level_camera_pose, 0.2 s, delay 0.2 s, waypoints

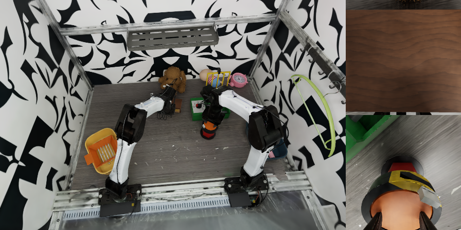R 187 831 500, -1 100 0, 85 1 -53, 42. L -48 916 642, 7 91 40, 99 -1 -15, 27. Camera 940, -2 83 56, 100 2 0
R547708375499600500585501447042 L488729410507591540599499485027

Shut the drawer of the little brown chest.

R548699375500600499586500448036 L486720402507592539599499484033
